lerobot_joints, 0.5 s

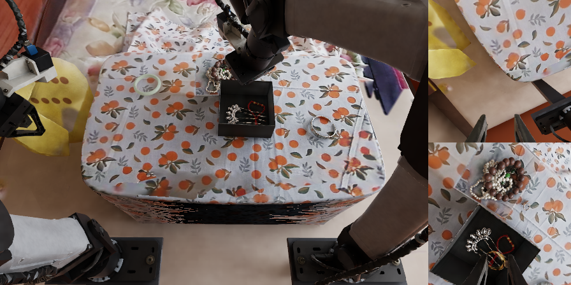R joints 28 104 81 -46 4 -7, 374 -47 116, 34 10 -94, 54 -83 11, 24. L joints 36 80 70 -76 9 66, 210 351 163, 13 -9 -99, -50 -86 1, 32. Camera -34 23 565, 47 0 -88, 0 -100 0
{"right_j1.pos": 27.8, "right_j2.pos": 103.9, "right_j3.pos": 80.6, "right_j4.pos": -46.5, "right_j5.pos": 4.0, "right_j6.pos": -6.9, "right_grip.pos": 25, "left_j1.pos": 36.1, "left_j2.pos": 80.1, "left_j3.pos": 69.6, "left_j4.pos": -76.2, "left_j5.pos": 8.7, "left_j6.pos": 66.0, "left_grip.pos": 34}

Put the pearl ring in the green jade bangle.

{"right_j1.pos": 39.8, "right_j2.pos": 125.7, "right_j3.pos": 105.0, "right_j4.pos": -43.2, "right_j5.pos": 1.7, "right_j6.pos": -0.7, "right_grip.pos": 20, "left_j1.pos": 36.1, "left_j2.pos": 80.1, "left_j3.pos": 69.6, "left_j4.pos": -76.2, "left_j5.pos": 8.7, "left_j6.pos": 66.0, "left_grip.pos": 33}
